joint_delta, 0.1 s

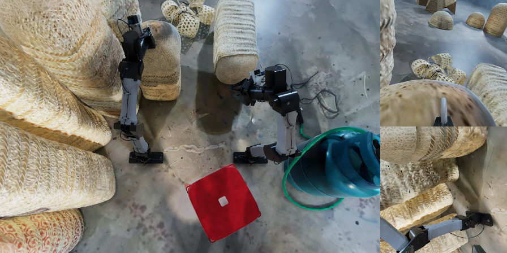R joints 17 79 123 -89 -39 60, 207 -137 448, 35 76 -55, -25 -48 -84, 50. L joints -7 99 127 -38 3 -16, 485 237 503, 97 -18 -18, -13 -95 27, 4. Camera -218 49 1237, 32 0 -95, 0 -100 0

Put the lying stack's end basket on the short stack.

R500500500500500500501 L504496481503500510497
